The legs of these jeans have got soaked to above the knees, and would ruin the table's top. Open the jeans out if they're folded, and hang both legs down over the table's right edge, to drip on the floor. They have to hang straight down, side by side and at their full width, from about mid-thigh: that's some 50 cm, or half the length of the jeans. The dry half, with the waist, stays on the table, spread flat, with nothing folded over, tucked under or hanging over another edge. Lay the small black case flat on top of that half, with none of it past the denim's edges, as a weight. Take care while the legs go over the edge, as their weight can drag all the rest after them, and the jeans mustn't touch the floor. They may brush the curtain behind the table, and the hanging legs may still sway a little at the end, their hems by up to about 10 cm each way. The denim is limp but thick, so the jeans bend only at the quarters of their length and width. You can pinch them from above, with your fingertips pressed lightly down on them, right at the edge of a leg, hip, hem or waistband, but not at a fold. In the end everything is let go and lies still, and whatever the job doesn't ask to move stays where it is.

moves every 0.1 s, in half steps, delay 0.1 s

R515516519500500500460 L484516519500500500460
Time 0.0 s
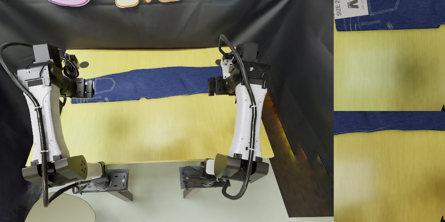C559 R552642362499588548600498504092 L415643357497588547600501504092

R533532538500500500460 L468532539500498500460
R535538544498498501474 L466538545500498500475
R536544546497496502491 L464544547499500498492
R536542548 L461540549
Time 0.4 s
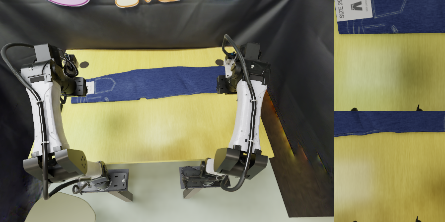C559 R557647368501588548600498503046 L411648363496589546600502506047

R532538543 L465536544501502497500
R532540543 L465540544499502498500
R536540548 L462540550
R533538545 L466536545501500497500
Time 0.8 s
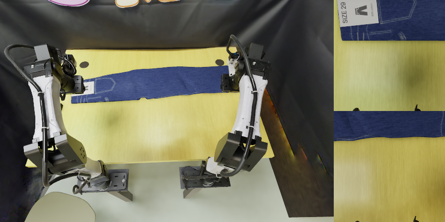C559 R564653376500588548600498503044 L405655371495589546600502507045

R533544545 L463542545
R536544548 L461542549
R533538545 L463538545
R533542545 L464540547501500497500
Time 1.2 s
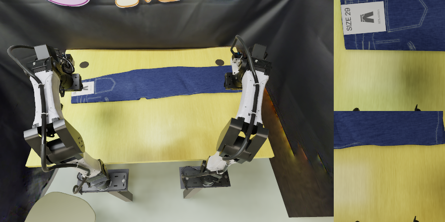C559 R571661383500588548600498503044 L398662379495589545600501508045

R538540552 L460538552
R536534548 L461530549
R538532552501498502500 L459528553504500499500
R541524559 L454520561508500502500
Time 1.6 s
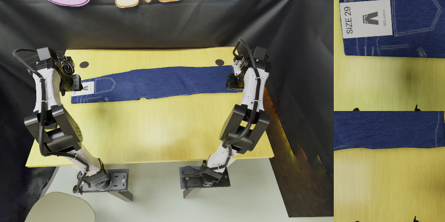C559 R577670390499590544600500503044 L392671385496591542600500509045

R540514558507498500500 L458512558508500502500
R541518557507498500500 L456518557506500501500
R546518563509496499500 L451520563508500502500
R541516559509496499500 L455516558508500502500
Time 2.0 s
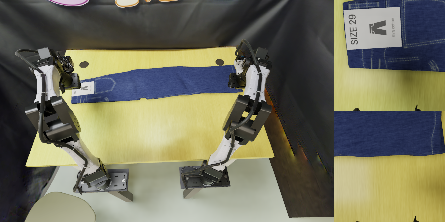C559 R583677398499590544600500503044 L386678393496591542599500511045

R542522558507496500500 L454522556507500500500
R545522562507498500500 L451522563508500502500
R542518561509498499500 L453518559508500502500
R544522560507498500500 L455524558506500501500
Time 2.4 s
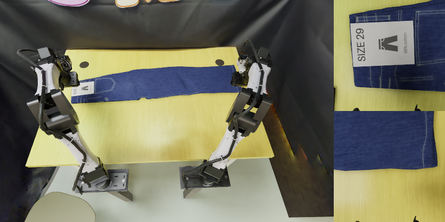C559 R590684405498590544600500503044 L380685401495591542599500512045

R546524563507498500500 L451524563508500502500
R542520558507498500500 L454520556508500502500
R541526557506498501500 L451526556506498501500
R544528560506496501500 L449528559506498501500
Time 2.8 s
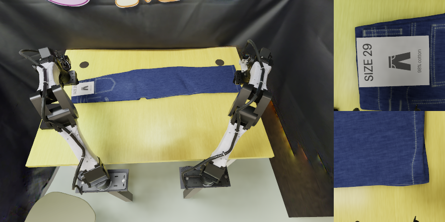C559 R597690414499590544600500503044 L374691409495591542599500513045

R539526553506496501500 L456524552506498501500
R540536551 L457536547
R536536548 L457536544
R533534545 L456536542
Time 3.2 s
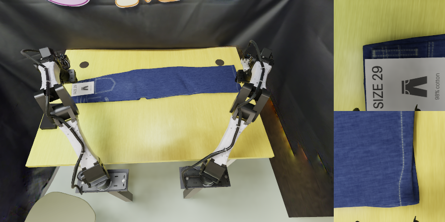C559 R603697422498590544600500503044 L368698418494590543599500514045

R520522530 L469524526
R516518523 L476518521
R514514524 L478512520506500501500
R514516524 L477514523507502500500
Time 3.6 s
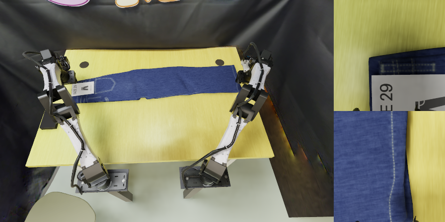C559 R607703426498590544600500503044 L364704421494590542599500515045

R512522518 L480518516
R510518515 L480518514
R510512515 L482512512
R509508516 L485508513
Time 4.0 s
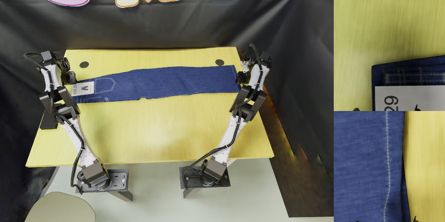C559 R608707428498590544600501504044 L362708423494590542599499515045

R509510513 L485508513
R508512512 L485508513
R508508512 L486506512
R506502513 L487500509
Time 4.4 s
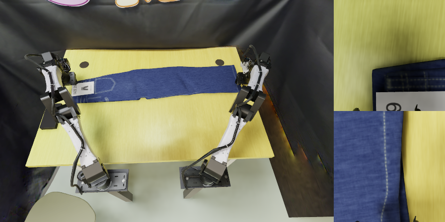C559 R609709429498590544600501504044 L361710424494590542599499515045

R506496513 L488496511
R505494511 L486492512506500501500
R505494511 L486492512506500501500
R505494511 L488496508
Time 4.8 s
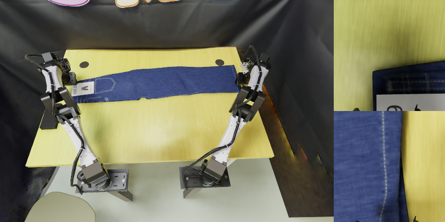C559 R609710429498590544600501504044 L361710425494590543599499515045

R503496508 L492500503
R502498503 L496500501
hold
hold
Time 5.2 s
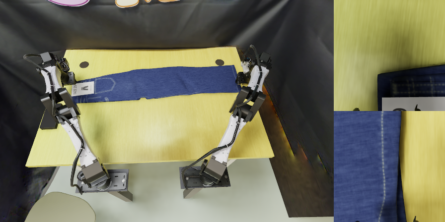C559 R609709430497589546600501504044 L360710425494590544599499516045

hold
hold
R504504502 L498504501
R507510503 L496510501
R508512502 L496514498
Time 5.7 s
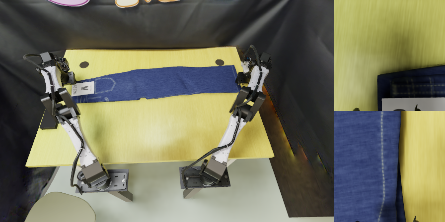C559 R610709430497589546600501504044 L359710425494589545599499515045

R510514500 L497520495
R510512500 L498528489
R510510500 L498532487
R504512499 L501536487493500497500
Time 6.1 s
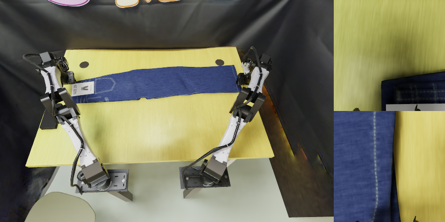C559 R611712431497589546600501504044 L358710426493588546599500515045

R501516497 L502534489
R498514497 L505532489495500496500
R493524490494500502500 L505536487493500497500
R493524490494502502500 L507536488495500496500
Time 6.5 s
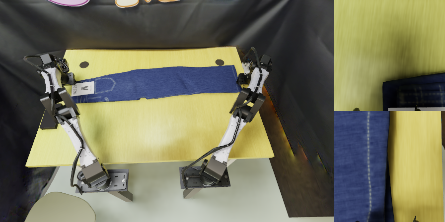C559 R613713432498588548600500504044 L358712426493588546599500515045

R492526488494502502500 L504530488495500496500
R491526487492502503500 L504526488
R492522488494500502500 L505530487493500497500
R493516490 L505532487493500497500
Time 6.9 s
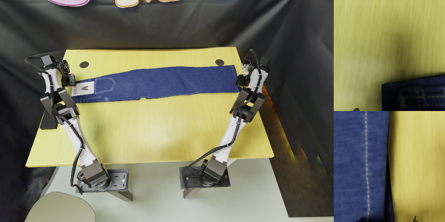C559 R613716432498588548600500504044 L358714426494588547599499514045

R492516488 L505530487492498498500
R500500500500500500500 L500500500500500500500
hold
hold
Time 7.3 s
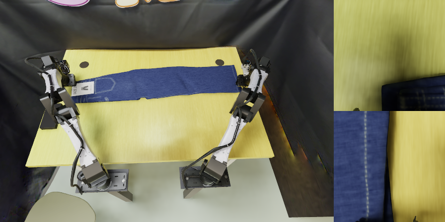C559 R613716432498587549600500504044 L358714427494588548599499514045

hold
hold
R499504498500500500460 L501504497500500500460
R499506498500500500460 L501506497500500500460
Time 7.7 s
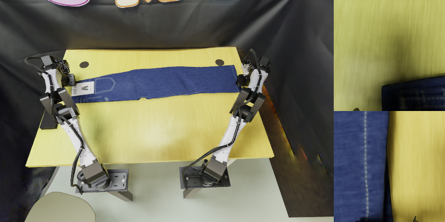C559 R613715432498587549600500505032 L358714427495587548599498513033

R499508496497500499480 L497508495497498502480
R509510489495504496489 L488508489495494503491
R510508490495504496489 L486506490495494503491
R509510489495504496489 L486506490495494503491
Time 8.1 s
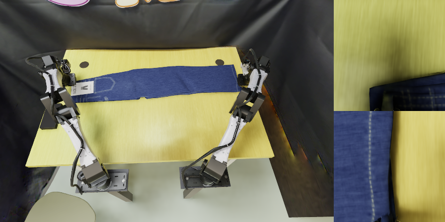C559 R611715433496586550600501506012 L360714428497587550599496511010

R508508490496504498490 L486506490496494505491
R508510490 L486506490495494503491
R508506490 L486506490495494503491
R508504490 L486506490496494505491
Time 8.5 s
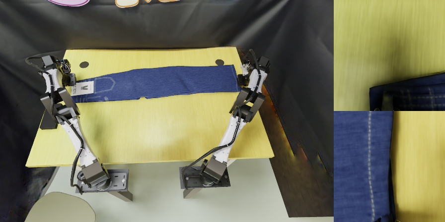C559 R611716433496586550600501506012 L360714428497587550599497511010

R508502490 L487506492496496505491
R508502490 L487506492495496503491
R508502490 L487506492498496504491
R506502491 L488504493498496504491
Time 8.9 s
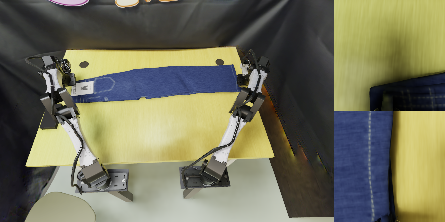C559 R611716433496586550600501506012 L360714428497587549599497511010

R506502491 L488506493498496504491
R508502490 L488504493497496502491
R508502490 L490504492497496502491
R509500467 L494502480
R509500443496504498490 L496502466
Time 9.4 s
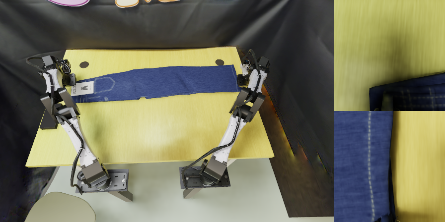C559 R611716433497586551600500506012 L360715428497587549599497511010

R512500422494506499490 L502500453497498502491
R513504413493506500490 L506500442494498499491
R513502413493506500490 L511500439494498495491
R514500415494504499490 L513498440495498493491
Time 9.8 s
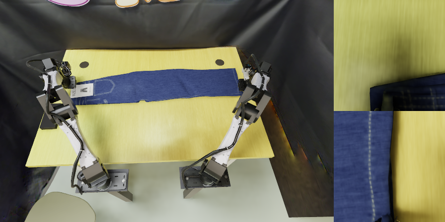C559 R612716424498586551600500503011 L360714423494586550600501509010

R513498440 L508498456495498493491
R511496446 L512498460497498492491
R511496449498502497490 L513496462500498493491
R512496443 L513496459499498491491
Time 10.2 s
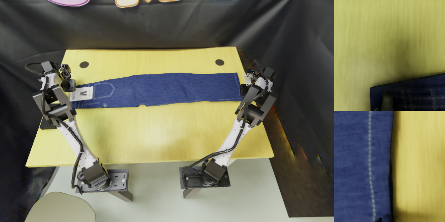C559 R612716415498586550600501502010 L361714418494587549600502508010

R511496459 L513496469499498491491
R511496466 L514496474499498491491
R510494469 L512496475500496490491
R509494467496502498490 L514494474500498490491
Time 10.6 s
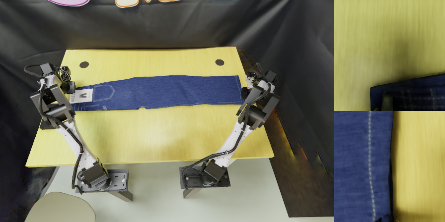C559 R613716409498586550600502501010 L361715414494587548600503507010

R510494469 L515494475500498490491
R509494474 L514494478500498490491
R510494472 L515494480500498490491
R510494472 L515494480500498490491
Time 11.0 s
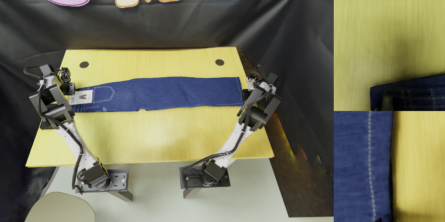C559 R613716406498587550600502500010 L362715412494587548600503507010

R510494472 L515494480500498490491
R508494480 L515494483500498490491
R509494484 L513494487500496490491
R508492487 L514494488503496491491
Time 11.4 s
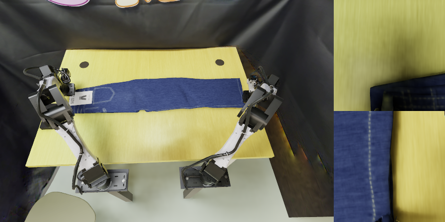C559 R613716404498587550600502500010 L362715411494588548600503507010

R508492487 L514494488502496489491
R507492488 L514492488500496490491
R507492488 L513494494500498490491
R508494490 L511492498502498492491
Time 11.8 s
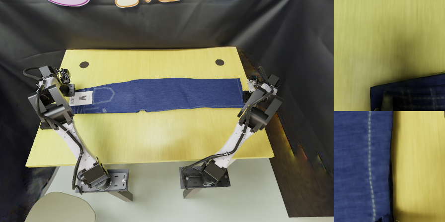C559 R613716404498587550600502500010 L362714410495588548600502507010

R505494494 L510492500503498493491
R505494497 L507492503
R503494498 L507494503
R503494501 L505494504
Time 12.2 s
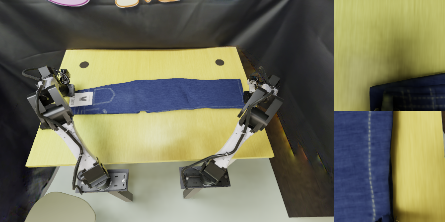C559 R614716403499587549600501500010 L363714409497588548600500507010

R501494502 L503494505
R501496502 L503494505
R499496503 L503494505
R499496503 L503494505
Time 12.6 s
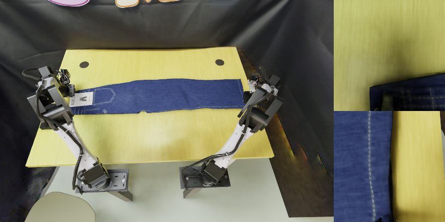C559 R614716402500587548600500500010 L363714409497588548600499508010

R498496501 L502496506
R499496503 L501496504
R499496503 L501496504
R499496503 L501496504
R499496503 L501496504
R499496503 L501496504
R499496503 L501496504
R498496504 L501496504
R498496504 L501496504
R499498503 L501496504
R499498503502500499536 L501496504501500502537
R498498501502500499536 L501496504501500502537
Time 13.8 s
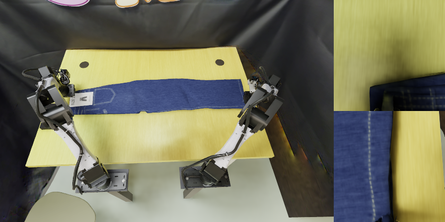C559 R615715402500588548600500500016 L363714409498588548599497510016

R495498503503500501523 L501500502501506504523
R487502509 L502502503500512507500
R487502509 L504502502500514507500
R491500508 L504502502499514506500
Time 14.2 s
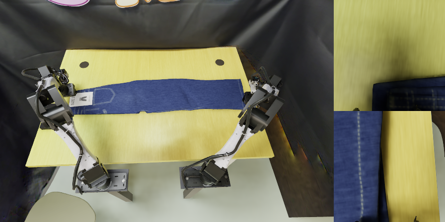C559 R616715401502588547600498498045 L363714409496588547599497515045

R490500507 L501502502501512504500
R490500507 L501502502501510504500
R492490506 L503492501501506502500
R493478505 L504482502
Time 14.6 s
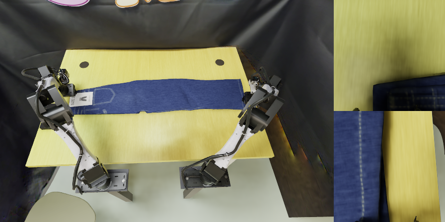C559 R616715401502587548600499499045 L362713409496588548599499511045

R495464503 L503468501
R497450507 L502450503
R487442523502512503500 L513440515504486495500
R477440540503524508500 L524434525506472491500
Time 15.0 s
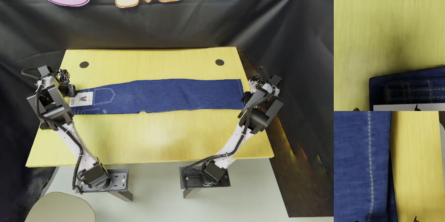C559 R614713400499589546600502498045 L363713407497589545599498510045

R466444550501536512500 L538436530505458487500
R465452548500544514500 L547438533504452485500
R469460543499548516500 L549444532504446485500
R472464541499550516500 L543448527504442485500
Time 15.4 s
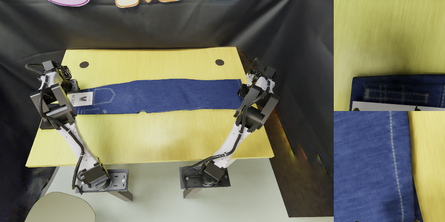C559 R606707406498589546599509486045 L370709410497590543597492525045

R477466540497552514500 L536452524503440483500
R476472539496552515500 L532454522503440483500
R476480539496552515500 L531458525504440485500
R476490539496552515500 L533466523503440483500
